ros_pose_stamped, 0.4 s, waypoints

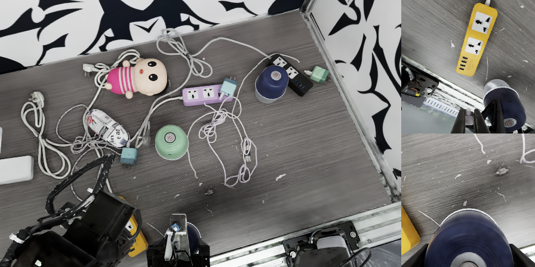R 106 50 97, 48 -15 -86, -26 -97 2, 82. L 139 174 179, 0 1 -100, 57 -82 -1, 10. Camera 147 -4 772, 30 -9 -95, -26 -96 1
right_pose: {position: {x: 0.1056, y: 0.0498, z: 0.0967}, orientation: {x: 0.957, y: -0.124, z: 0.257, w: 0.044}}
right_gripper: {position: 0.0825}
left_pose: {position: {x: 0.1389, y: 0.1736, z: 0.1794}, orientation: {x: -0.955, y: -0.297, z: -0.001, w: 0.004}}
left_gripper: {position: 0.0101}

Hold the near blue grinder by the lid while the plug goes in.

right_pose: {position: {x: 0.0997, y: 0.0524, z: 0.1223}, orientation: {x: 0.957, y: -0.125, z: 0.258, w: 0.041}}
right_gripper: {position: 0.0896}
left_pose: {position: {x: 0.1388, y: 0.1737, z: 0.1794}, orientation: {x: -0.955, y: -0.297, z: -0.001, w: 0.005}}
left_gripper: {position: 0.0000}
